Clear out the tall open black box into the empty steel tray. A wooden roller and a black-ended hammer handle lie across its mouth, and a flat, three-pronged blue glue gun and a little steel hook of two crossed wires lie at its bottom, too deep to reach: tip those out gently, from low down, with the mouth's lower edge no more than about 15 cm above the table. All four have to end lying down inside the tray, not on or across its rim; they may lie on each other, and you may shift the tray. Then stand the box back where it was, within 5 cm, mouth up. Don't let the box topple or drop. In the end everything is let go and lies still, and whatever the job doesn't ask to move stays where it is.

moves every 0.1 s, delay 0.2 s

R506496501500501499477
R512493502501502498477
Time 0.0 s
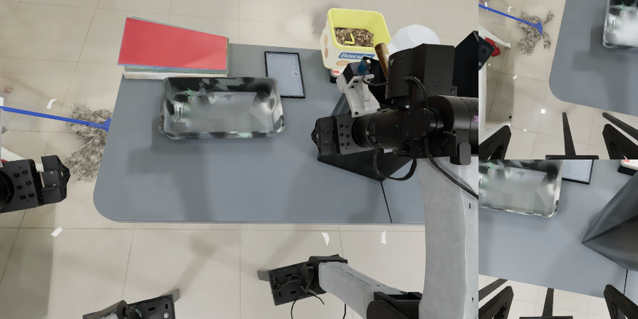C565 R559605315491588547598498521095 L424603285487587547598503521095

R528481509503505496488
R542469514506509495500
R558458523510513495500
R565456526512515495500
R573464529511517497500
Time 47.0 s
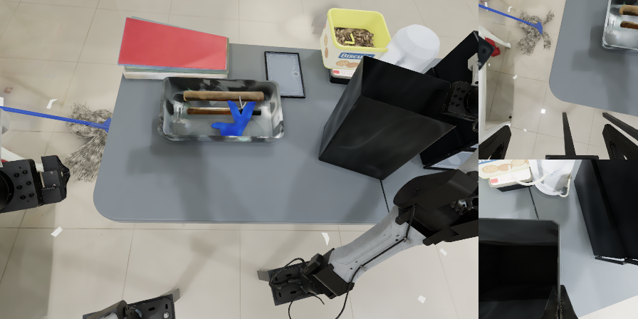C565 R637612340519586547596494472003 L424603285487587547598503521095

R500500497498500499540
R500500497498500499540
R499498500500501500528
R500491508506502500505
R500489510507502501500
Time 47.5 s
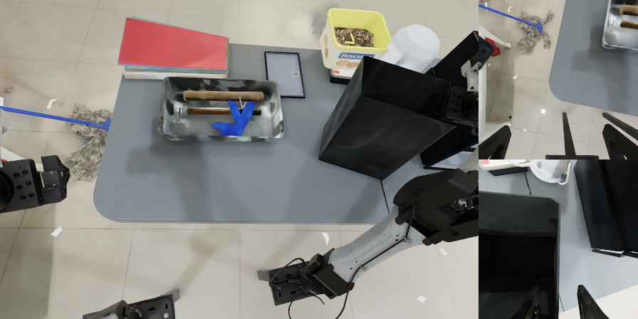C565 R637615336520590539596490474043 L424603285487587547598503521095

R500490510507502501500
R500490510507501501500
R500491508506501500500
R494493500502500502500
R489495491498500504500
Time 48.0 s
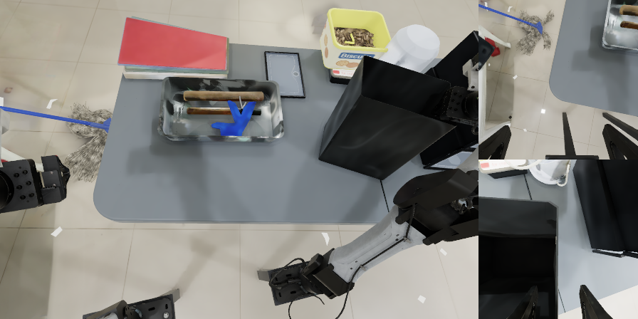C565 R637614338520588542596492472044 L424603285487587547598503521095

R492481490501499500500
R497469490504499496500
R498458487508499492500
R497453483510500489500
R493459478509500490500
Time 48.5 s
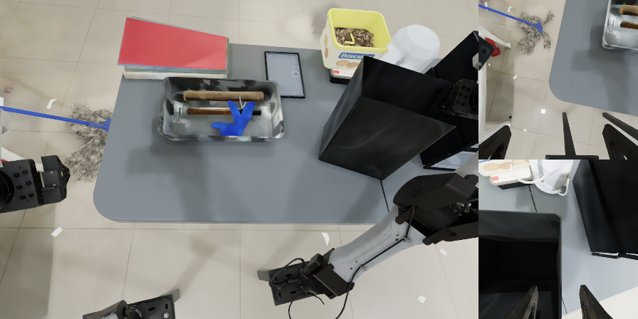C565 R635605338522585548596491472044 L424603285487587547598503521095

R492457476509500490500
R494464479507500491500
R496476483504500494500
R499491488501500497500
R501497490
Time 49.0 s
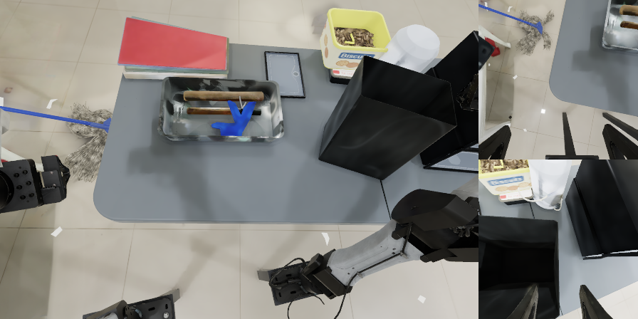C565 R632592332529577556595486471044 L424603285487587547598503521095

R501497491
R501494491
R501494491
R501494492
R500494493
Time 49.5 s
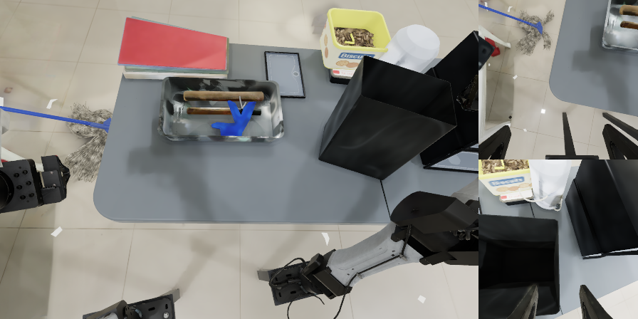C565 R632593332529578556595486471044 L424603285487587547598503521095

R499494495
R499496497
R501499499
R502502500
R502502500
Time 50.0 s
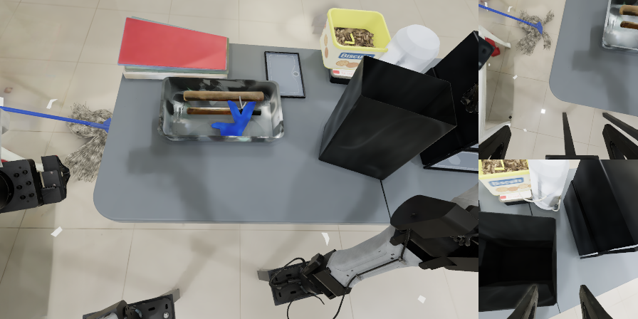C565 R632591330530577557594484471044 L424603285487587547598503521095

R501502500
R501502501
R501502501
R501502501
R501502501
R501502501
hold
R495502502499501500479
R489503504498501501479
R473503511496499501489
R456501518496497501500
R437499526496493501500
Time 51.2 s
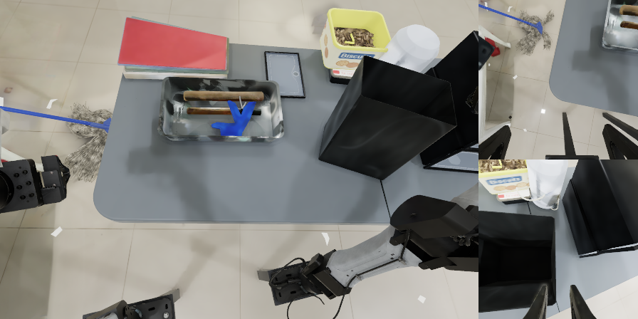C565 R628592332530578555595483472025 L424603285487587547598503521095

R428497529497492501500
R423496529498491500500
R423494530500491499500
R425497531501491499500
R427501532501491500500
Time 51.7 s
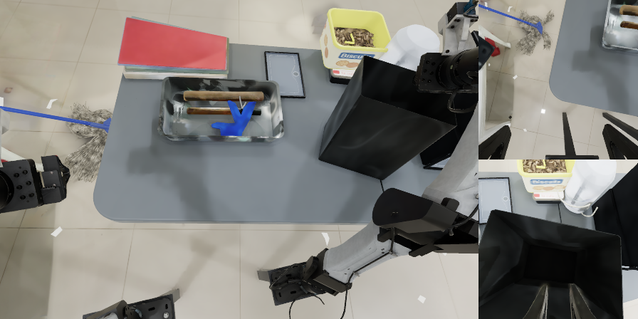C565 R596593347519580557598483492025 L424603285487587547598503521095

R429514536499490501500
R430525540497490502500
R433539540495490503500
R435546540494490503500
R440553536493491504500
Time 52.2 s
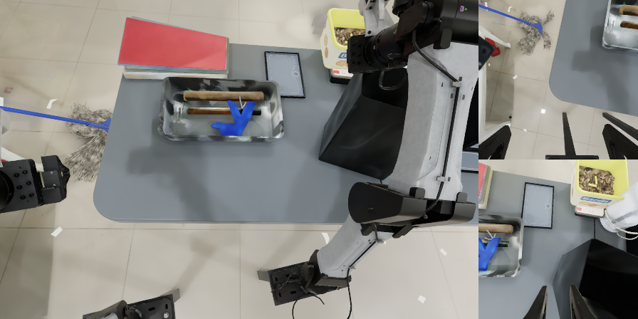C565 R567598359507582557598484510025 L424603285487587547598503521095

R442560534492491504500
R444567532491491504500
R443569530491490505500
R443570529492490505500
R442571527492490506500
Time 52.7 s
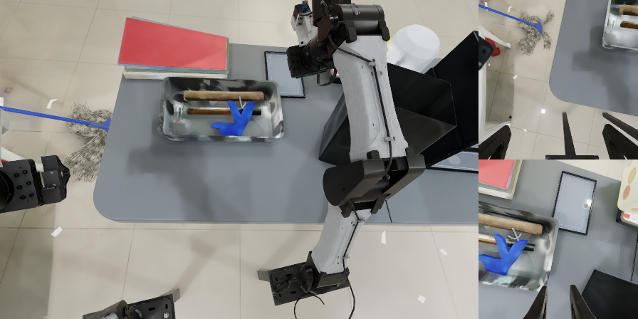C565 R542624371496589546596490527025 L424603285487587547598503521095

R445571523492490505500
R448570520493491505500
R457557516495492504500
R463543513497494504500
R474527509498496503500
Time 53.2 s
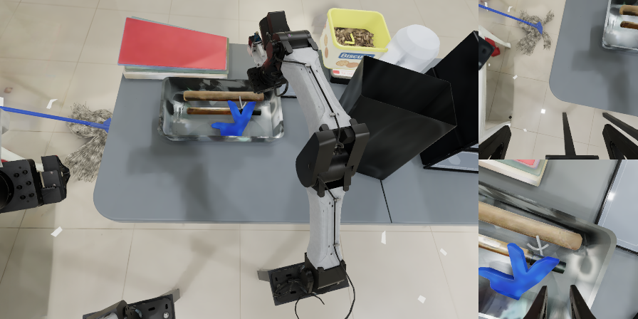C565 R525651377489593534592497539025 L424603285487587547598503521095

R481517506499497502500
R487510502
R491506500
R492505499
R492506499
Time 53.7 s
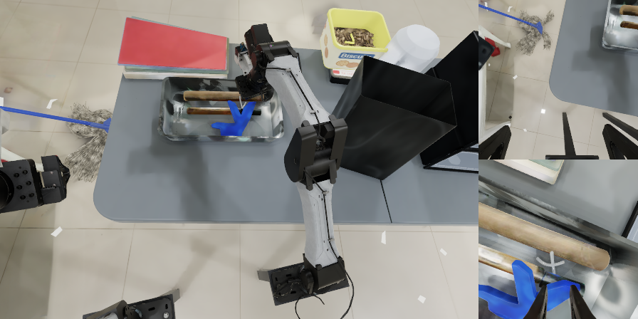C565 R520658380487593533591498542025 L424603285487587547598503521095

R492506498
R492506498
R493505498
R495505499
R498502500
hold
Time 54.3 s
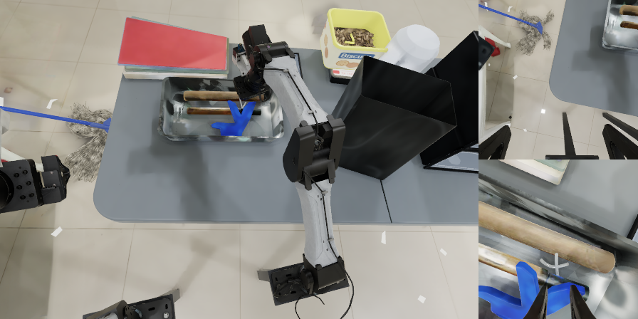C565 R518659380486593532590499543025 L424603285487587547598503521095

hold
hold
R502500498
R501500499
hold
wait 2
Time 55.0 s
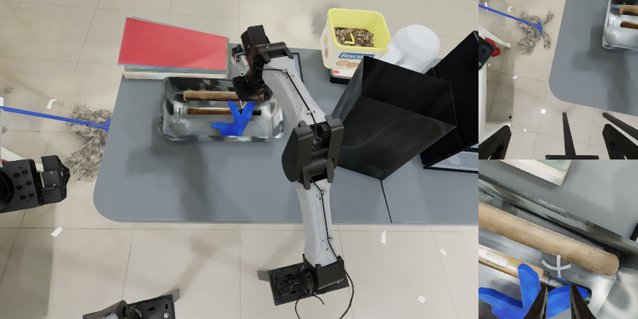C565 R518659380485594532590499543025 L424603285487587547598503521095

hold
hold
R499504508503501501494
R496509515506501502494
R496525515505500502500
R497542511501500501500
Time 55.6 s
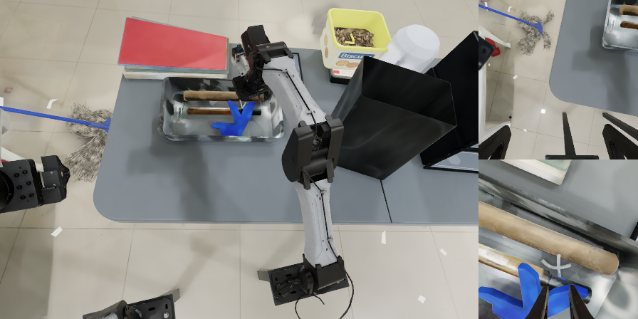C565 R517659381485592535591499542020 L424603285487587547598503521095

R499543504498500499500
R500536501496500499500
R500522499498500499481
R500511500499500500481
R501508498499500500494
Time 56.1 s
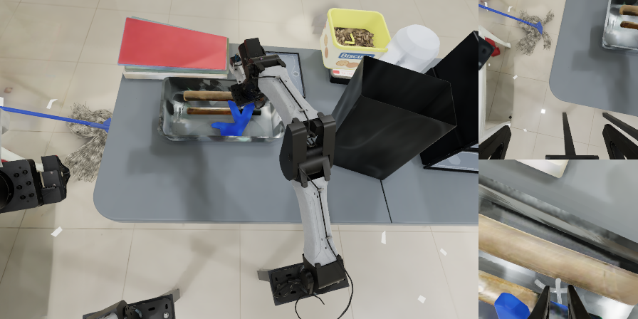C565 R517671383485593533591500542006 L424603285487587547598503521095

R501507498
R501508498
R501508498
R500504500
R499500502
R499490503
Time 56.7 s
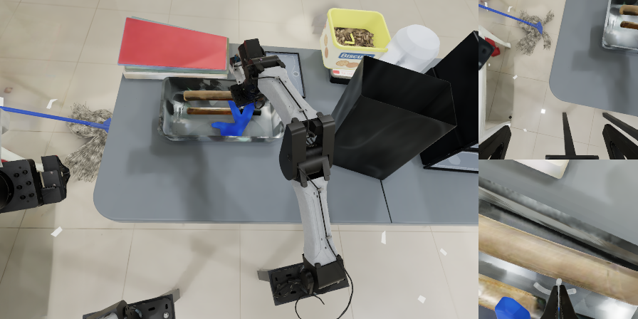C565 R516671383485593533591500542003 L424603285487587547598503521095

R498479504501500500498
R499467501503500500498
R500459498504500501498
R501459496505500501498
R501457496506500501498
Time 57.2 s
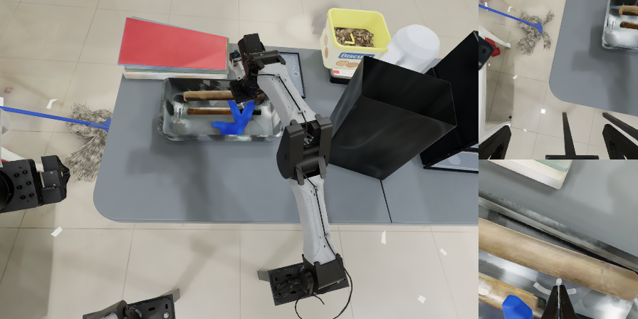C565 R516667384485593533591500542003 L424603285487587547598503521095

R501459496506500501498
R501462497506500501498
R501468498505500501498
R501474499504500501498
R500475500504500501498
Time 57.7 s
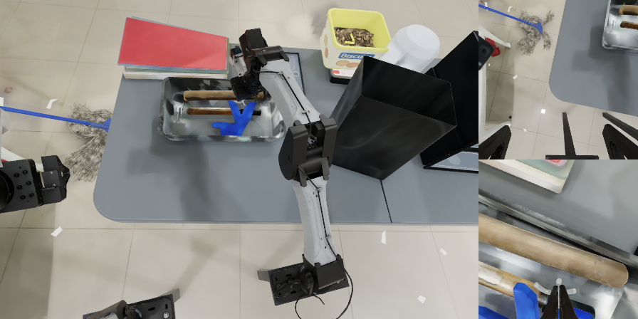C565 R516663383484592535591500542003 L424603285487587547598503521094

R500475500504500501498
R500476500504500501498
R500478501504500501498
R500486501
R500497501
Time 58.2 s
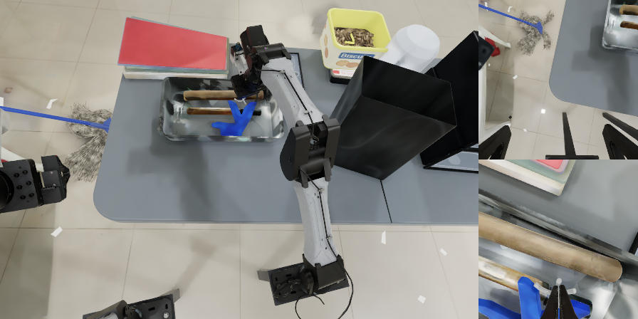C565 R516657383483591537591499542003 L424603285487587547598503521094

R500504501
R500505501
R500505501
R500505501
R500507501
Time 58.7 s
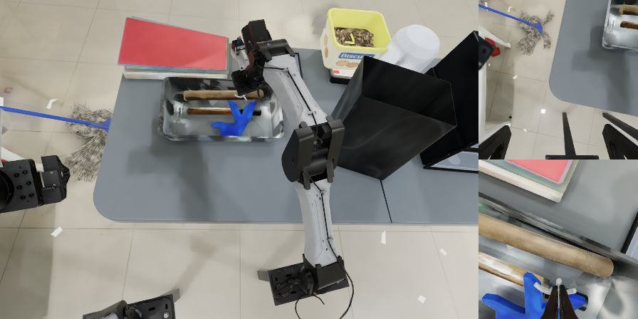C565 R516655383483591539591499542003 L424603285487587547598503521094

R500507501
R500506501
R500506501
R500506501
R500506501
R500506500
R500505500
R500503500
R500502500
R500502500
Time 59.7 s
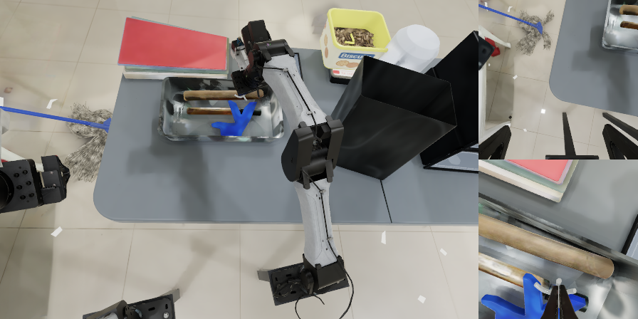C565 R516656384483591538591499542003 L424603285487587547598503521094

R500502500
hold
R500502500
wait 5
R495499496
R490499492499498499498
R475498484498496499498
R461493476498493499498
R447494469498490499498
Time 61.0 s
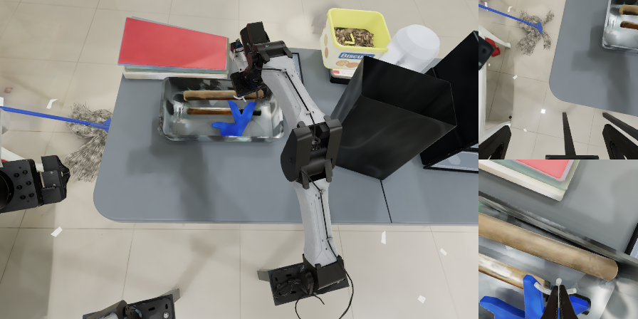C565 R514657383483591537590499543003 L424603285487587547598503521094

R439495464498488499498
R439499462498488499498
R441502463498489500498
R445508469500490501498
R447511476502491502500
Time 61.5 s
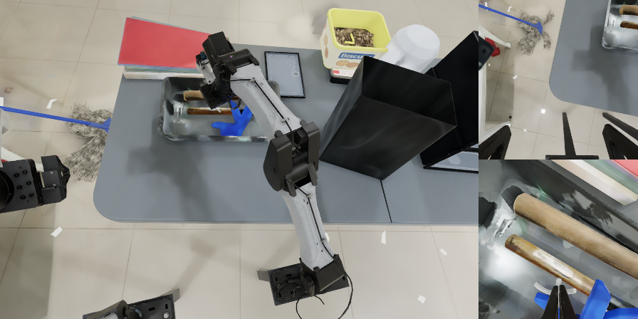C565 R489660369478593530581500559000 L424603285487587547598503521094

R461520483502494501500
R472526489501496501500
R500500500500500500500
R500500500500500500500
R502493502
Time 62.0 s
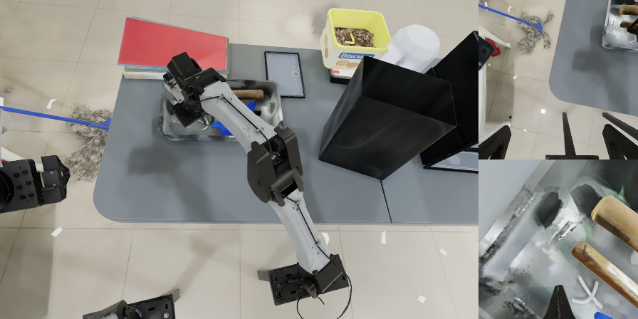C565 R473667360474593528574500567000 L424603285487587547598503521094

R501494501
R501495501
R501495501
R505491496498500499540
R509488490496500497540
R512471486496500497530
R513458483497500498507
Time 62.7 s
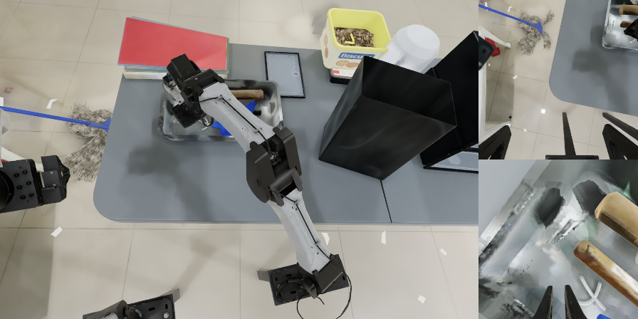C565 R474666359475593527574500567038 L424603285487587547598503521094

R516440479501500501500
R519425476505500503500
R526419466506500504500
R530422461506500504500
R530442460504500503500
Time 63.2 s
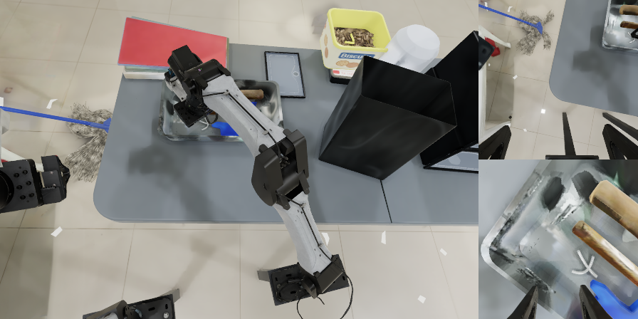C565 R479651352476593526574501567044 L424603285487587547598503521094

R527461464
R521478473500500500500
R516485481
R510488489
R508489491
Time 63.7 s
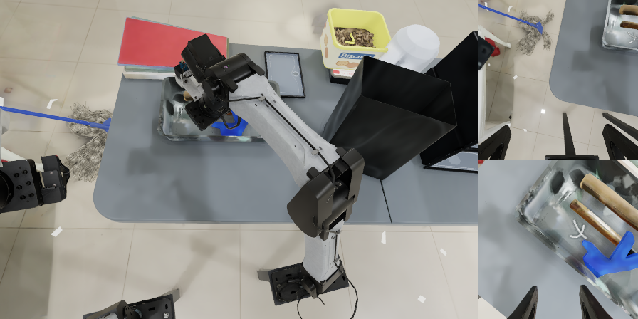C565 R488637341474592528574500567044 L424603285487587547598503521094

R506487494
R506485495
R506485495
R506485495
R505487496
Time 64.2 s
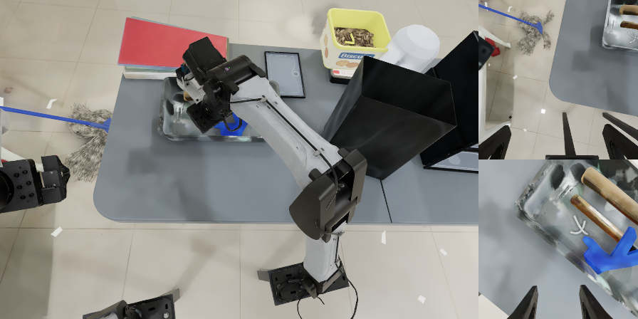C565 R489637339475593527574500567044 L424603285487587547598503521094

R504492498
R503499499
R502504499
R501505499
R500504500
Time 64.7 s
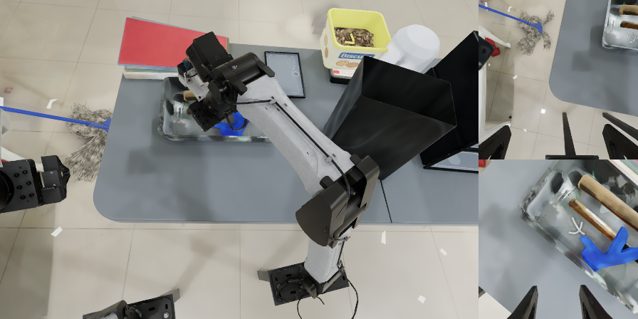C565 R490633339473592529574500567044 L424603285487587547598503521094

R499502501
R499501501
hold
hold
hold
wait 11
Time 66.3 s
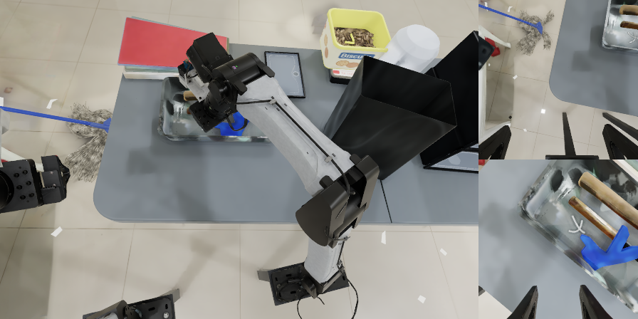C565 R490633338474592529574500567044 L424603285487587547598503521094

hold
hold
hold
hold
hold
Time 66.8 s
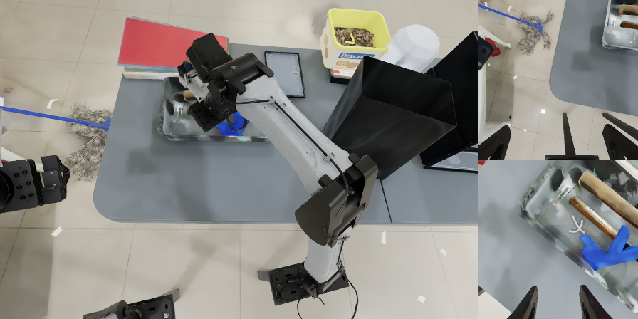C565 R490633338474592529574500567044 L424603285487587547598503521094

done
